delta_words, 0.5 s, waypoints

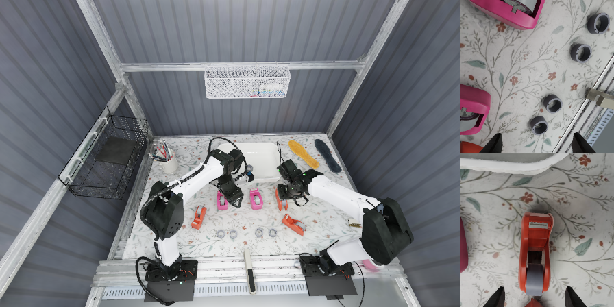R 240 793 403, -2 96 29, 99 -1 11, 50. L 6 745 349, 26 94 -23, 47 -33 -82, 59. Camera 886, -1 77 63, 100 1 0

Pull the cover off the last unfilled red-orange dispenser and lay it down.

R left 2 down 13 away 13 tipaway 3 cw 3 tipleft 1 open 1 L right 0 open 1
